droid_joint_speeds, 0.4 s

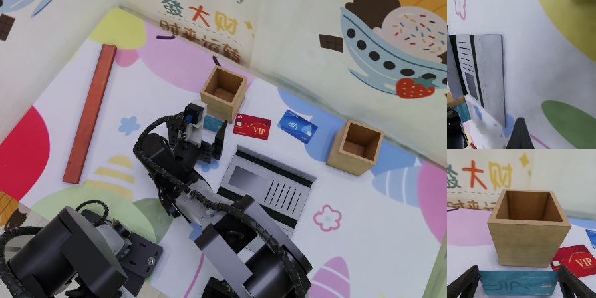R joints 68 130 72 21 60 30, 325 175 61, 96 4 -29, 5 -100 3, 85. L joints -107 97 51 -53 -39 -22, 35 -23 49, 64 -6 -77, -77 -5 -64, 0. Camera 55 1 811, 28 14 -95, 44 -90 0

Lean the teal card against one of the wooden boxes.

[-0.03, 0.08, 0.01, 0.11, -0.03, -0.06, 0.21, 0.00, 0.00, 0.01, 0.00, -0.01, -0.01, 1.00]
